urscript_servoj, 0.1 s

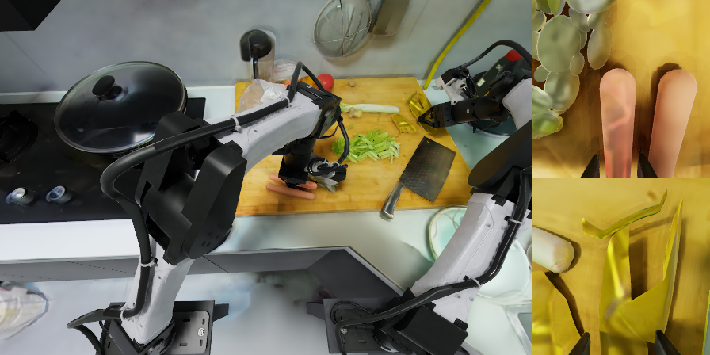R joints -34 149 135 -51 -29 -43, 536 -494 51, 58 20 -79, 28 -96 -3, 43. L joints -41 132 111 -72 1 65, 329 -61 45, -3 1 -100, -96 27 3, 25. Camera 58 10 546, 48 -1 -87, -2 -100 0
servoj([-0.5967, 2.6061, 2.3538, -0.8952, -0.5015, -0.7574]) # right
rq_move(136) # right
servoj([-0.7216, 2.3006, 1.9456, -1.2533, 0.0228, 1.1298]) # left
rq_move(184) # left

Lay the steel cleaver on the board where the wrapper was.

servoj([-0.5948, 2.6319, 2.5316, -1.0263, -0.5035, -0.7579]) # right
rq_move(139) # right
servoj([-0.7206, 2.3182, 2.0784, -1.3503, 0.0230, 1.1301]) # left
rq_move(185) # left
